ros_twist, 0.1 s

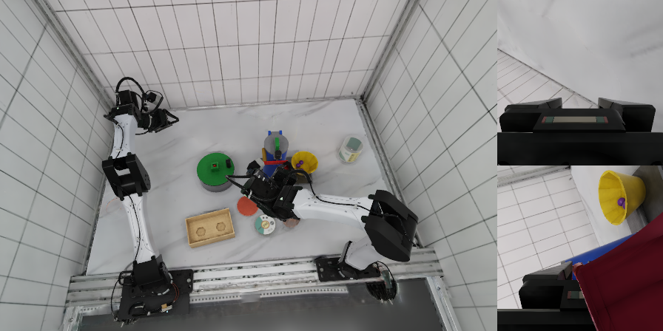R 303 -127 179, 88 -37 -28, -14 36 -92, 21. L 602 291 93, 42 -65 -63, 16 74 -65, 47. Camera -121 13 933, 50 -2 -86, -7 -100 -2

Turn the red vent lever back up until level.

right_twist: {linear: {x: 0.000, y: -0.002, z: 0.013}, angular: {x: 0.01, y: -0.05, z: -0.02}}
right_gripper: {position: 0.040}
left_twist: {linear: {x: 0.000, y: 0.000, z: 0.000}, angular: {x: 0.00, y: 0.00, z: 0.00}}
left_gripper: {position: 0.047}
